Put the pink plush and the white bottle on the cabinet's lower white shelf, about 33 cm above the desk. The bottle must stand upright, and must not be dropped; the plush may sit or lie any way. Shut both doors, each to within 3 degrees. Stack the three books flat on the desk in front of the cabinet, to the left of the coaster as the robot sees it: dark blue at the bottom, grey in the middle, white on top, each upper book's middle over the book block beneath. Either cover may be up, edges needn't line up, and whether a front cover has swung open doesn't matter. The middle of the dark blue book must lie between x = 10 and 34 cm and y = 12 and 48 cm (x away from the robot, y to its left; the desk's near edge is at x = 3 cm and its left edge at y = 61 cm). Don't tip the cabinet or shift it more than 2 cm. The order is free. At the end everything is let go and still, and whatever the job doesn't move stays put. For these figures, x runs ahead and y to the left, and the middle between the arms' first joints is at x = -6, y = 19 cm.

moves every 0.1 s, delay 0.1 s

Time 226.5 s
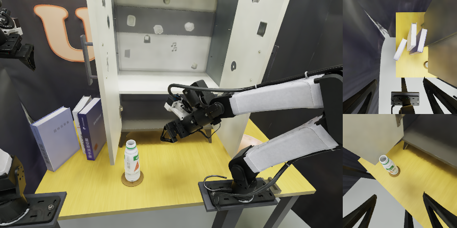C531 R503604383443575533562513577092 L387548386493590544599500515092

R449522499510488499500
R453523499511489500500
R455523499511490500500
R468522500509493500500
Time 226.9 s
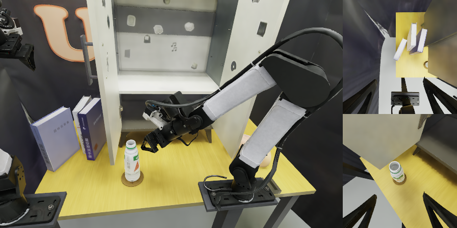C531 R486613382437571531551506586092 L387548386493590544599500515092

R479522501507496499500
R488509503506498500500
R494503502504499500500
R495497502503500501500
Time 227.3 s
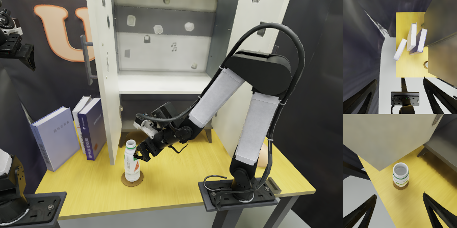C531 R482620382437571532547502588092 L387548386493590544599500515092

R496497502
R497498502
R497498501
R497498501
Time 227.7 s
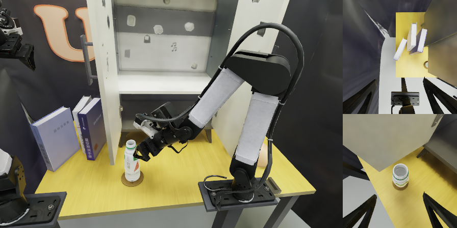C531 R481619382437570532547502588092 L387548386493590544599500515092

R497498501
R498499501
R498498501
R498498501
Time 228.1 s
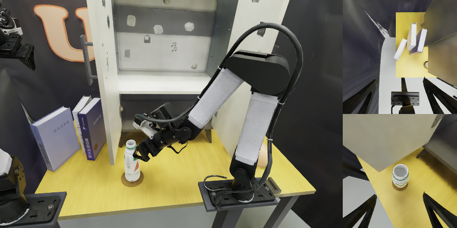C531 R481619382437570533547501588092 L387548386493590544599500515092

R498498501
R498498501
R498498501
R498498501
R498498501
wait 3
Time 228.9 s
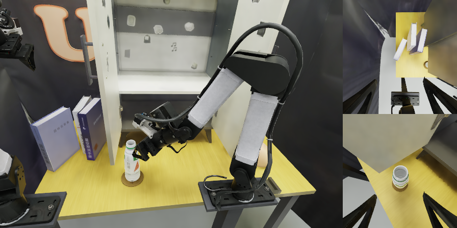C531 R481619383437570533547501588092 L387548386493590544599500515092

hold
R494507504
R487515509
R483524511
R483529511
R484532511
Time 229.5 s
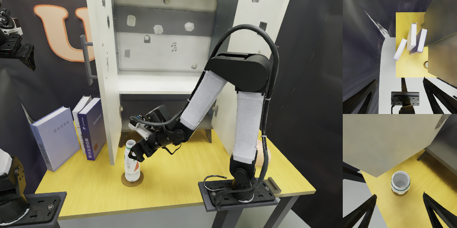C531 R475625386436569534547500588092 L387548386493590544599500515092

R484532511
R487528509
R490524508
R495514505
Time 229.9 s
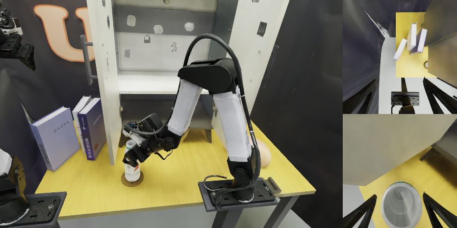C531 R469635389436569534547500588092 L387548386493590544599500515092

R499507503
R502502502
R502501502
R503502501
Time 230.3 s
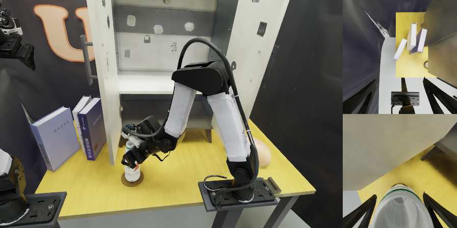C531 R468636390436570534547500588092 L387548386493590544599500515092

R503502501
R503502501
R503502500
R502502499
R502502499
R502502499
R502502499
R502501499
R502501499500501499460
R502501500500501499460
R502501500500500500460
R502501500500500500460
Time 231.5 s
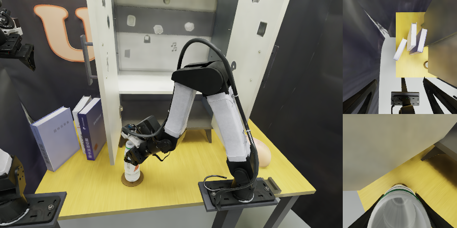C531 R468636390436570534547500588059 L387548386493590544599500515092

R501501499500500500460
R501501499500500499460
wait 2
R501492501
R501483501
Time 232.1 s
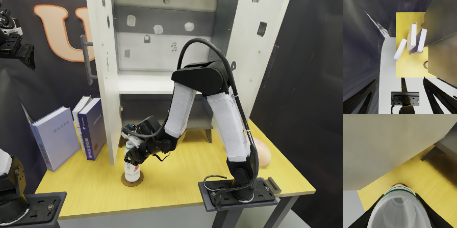C531 R468637390437570534547500588059 L387548386493590544599500515092

R502468505500502500490
R501454510501503502490
R502435522503506505490
R505424533504509507490
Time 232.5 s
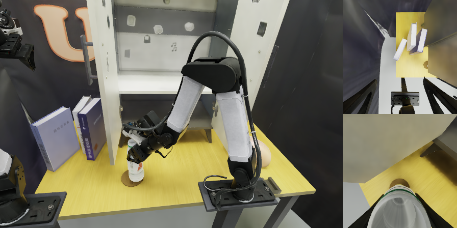C531 R473630389442575532549500587059 L387548386493590544599500515092

R508415541505511508490
R511410545505512508490
R516409546505513508490
R519409546506514508490
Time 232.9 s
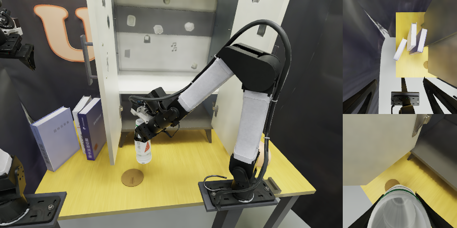C531 R481609400447576539560500580059 L387548386493590544599500515092

R523411544506514507490
R526412543506514507490
R529411542506515507490
R531411541506515506490
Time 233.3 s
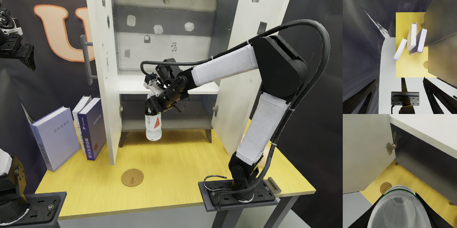C531 R491588412454575547571500570059 L387548386493590544599500515092

R533410539507514506490
R536411538507515506490
R539413536507515506490
R540415535507515505490
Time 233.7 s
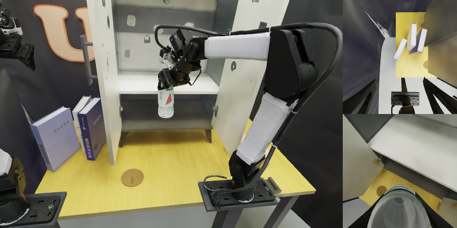C531 R504565424461574555582500557059 L387548386493590544599500515092

R540423534506514504490
R538432533505514503490
R540443535504514503490
R542447538505515503490
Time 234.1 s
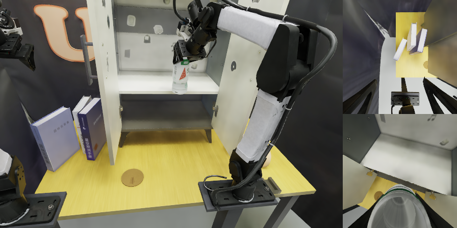C531 R517544435470572562590500543059 L387548386493590544599500515092

R540473550505514502490
R535498558504513501490
R522520561501510500490
R510525560500507500490
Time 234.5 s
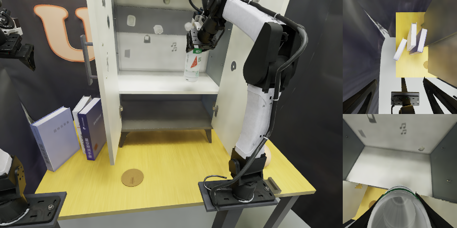C531 R530544453480571567596500529059 L387548386493590544599500515092

R501521549502504501490
R499515539504502501490
R501507523504502501490
R502504513504501501490
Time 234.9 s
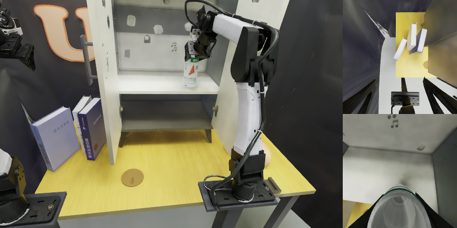C531 R529554467481572567596500526059 L387548386493590544599500515092

R503503505
R504505501
R505504498
R505504498
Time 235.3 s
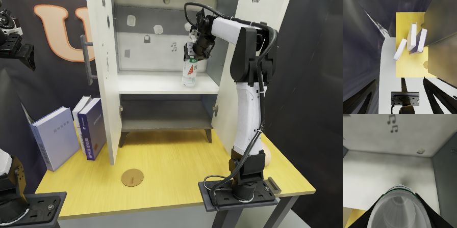C531 R529554468481569570596500526059 L387548386493590544599500515092

R505504498
R505503498
R505504498
R505504498
R505504498
R504503498
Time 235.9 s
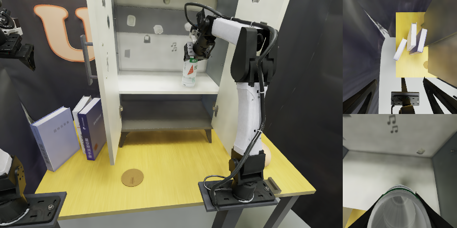C531 R529554468480569570596501526059 L387548386493590544599500515092

R504503499
R503503499
R503503499
R503503499
R503503500
R502502500
R501502500
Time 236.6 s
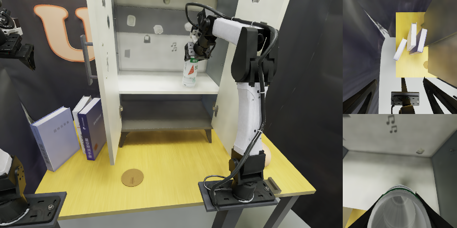C531 R529554468480569570597501526059 L387548386493590544599500515092

hold
R501502500
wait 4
R501501500499501500534
R501501500499501500534
R500500501500500500527
R493489505505499502500
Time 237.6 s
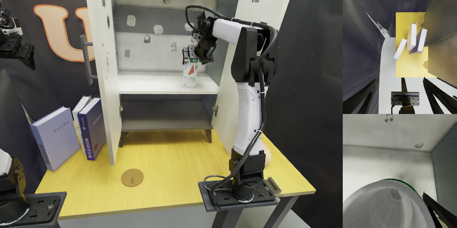C531 R532559467485573566597499524091 L387548386493590544599500515092

R491487504505498503500
R492489502503498503500
R496489492502498502500
R499487483502498502500
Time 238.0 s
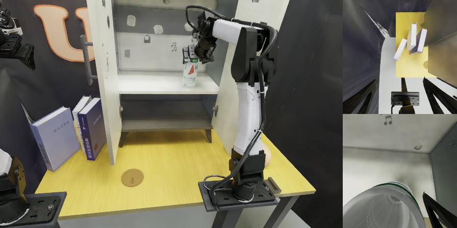C531 R532558468484572568597499523091 L387548386493590544599500515092

R506484463502499502500
R510476447504499502500
R513469431504499503500
R514470424503499504500
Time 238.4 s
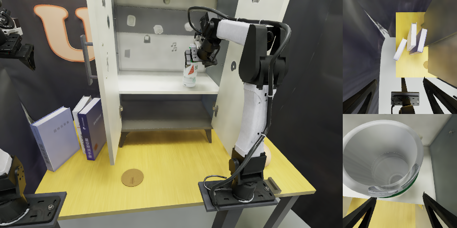C531 R535556453485573567597499524091 L387548386493590544599500515092

R513481419500500505500
R510491417497500507500
R508499417495500508500
R506501417495499509500
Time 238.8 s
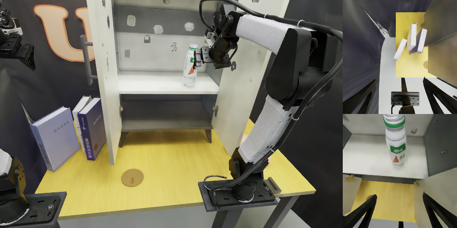C531 R541552426483574565598503522091 L387548386493590544599500515092

R508504418494500509500
R511505420494500510500
R518507424495503510500
R524510427495505509500
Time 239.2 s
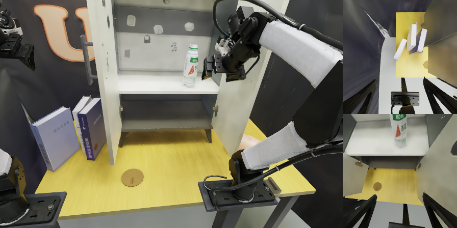C531 R546555398479577560597511520091 L387548386493590544599500515092

R529512436495509507500
R528513443496511505500
R523514456497510503500
R519514464497509501500
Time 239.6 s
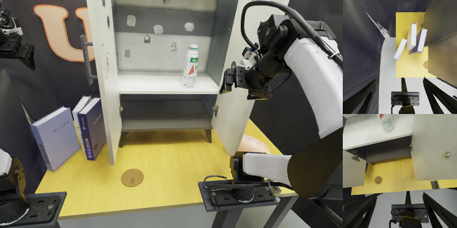C531 R558559377487579559599517499091 L387548386493590544599500515092

R514512473498507499500
R511511479499506498500
R510512485499505497500
R512513489498505497500
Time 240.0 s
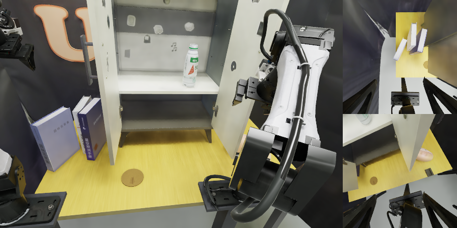C531 R566563368499583556597515479091 L387548386493590544599500515092

R517514494496505498500
R523516498495504499500
R534520509494498503500
R544523519493493508500
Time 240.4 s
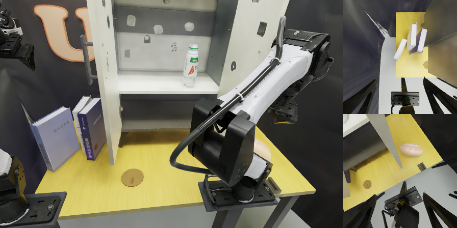C531 R575568366507587549593512466091 L387548386493590544599500515092

R545522529496486510500
R540522534498482512500
R533520537501481512500
R531516540504482511500
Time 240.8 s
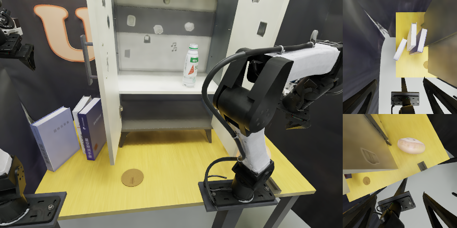C531 R591579375486591540594525476091 L387548386493590544599500515092

R528513545507482511500
R524511548510481512500
R515514553512480515500
R509517557513480516500
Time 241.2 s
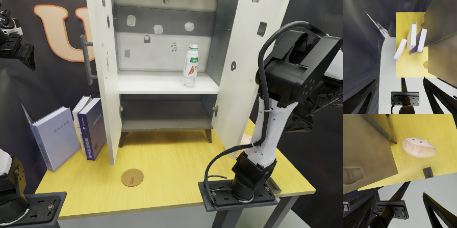C531 R602588387464586537590542491091 L387548386493590544599500515092

R493513546514483514500
R479509534514486511500
R481498521512492506500
R486496513509495505500
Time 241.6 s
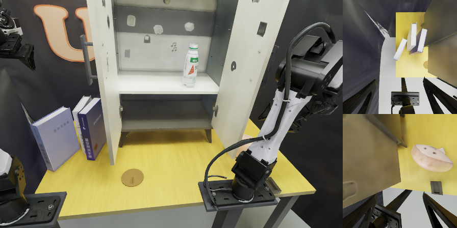C531 R600593398449577538585552508091 L387548386493590544599500515092

R491496508505498504500
R492498506504498503500
R493498505503498503500
R493498505503498503500
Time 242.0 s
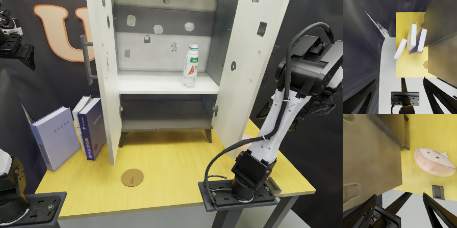C531 R600593399448576539584553510091 L387548386493590544599500515092

R494499504503499503500
R496499503
R497499501
hold
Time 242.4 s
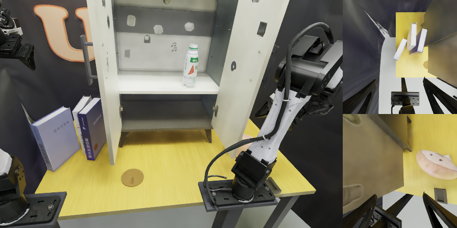C531 R598593400446573541583555512091 L387548386493590544599500515092

hold
hold
hold
R489500495
R477500492
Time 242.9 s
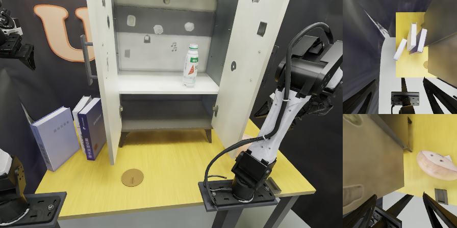C531 R597593400444573540582556512091 L387548386493590544599500515092

R467497490501501499500
R464491492504503497500
R457491494507506498500
R450492495507509500500
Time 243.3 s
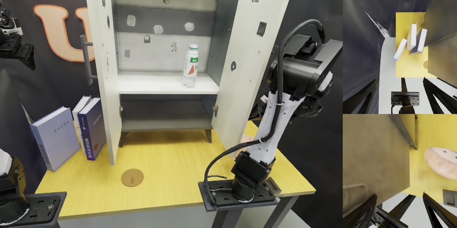C531 R585594397447573543584552515091 L387548386493590544599500515092

R448492498506510503500
R453492501505510505500
R460493504503511506500
R463494504502511507500
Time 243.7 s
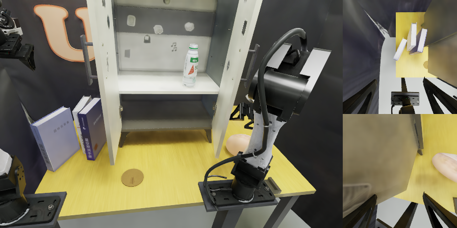C531 R569594398451570553586547518091 L387548386493590544599500515092

R467494506501511507500
R469496506501512506500
R471498509500512505500
R473499510500513504500
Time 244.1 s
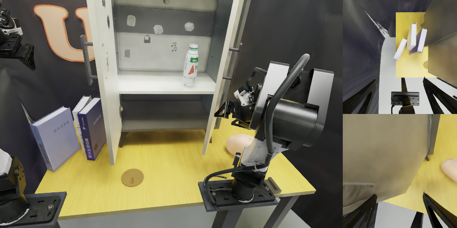C531 R556592401452564560586547519091 L387548386493590544599500515092

R474500514499514503500
R475500516500516502500
R481501517500516501500
R488501518500517501500
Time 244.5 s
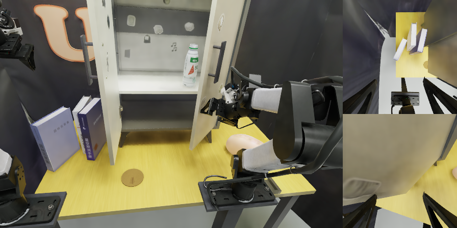C531 R544592406453560564586547519091 L387548386493590544599500515092

R496501517500517500500
R499501516500515499500
R501500516501514499500
R501499516502512498500
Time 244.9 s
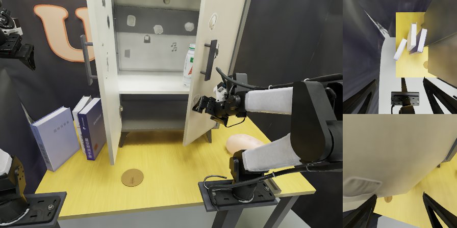C531 R538593410457560568587547513091 L387548386493590544599500515092

R501499516503511498500
R501498516503511498500
R500497517503511498500
R500496518503510498500
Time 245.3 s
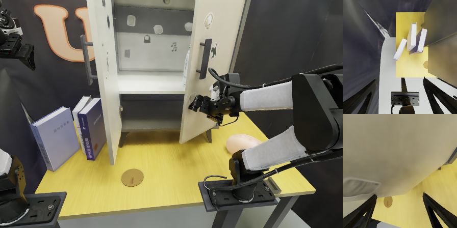C531 R536593413462559571589545511091 L387548386493590544599500515092

R498493521505510499500
R496492523505510499500
R495492526505510498500
R495488528506511498500
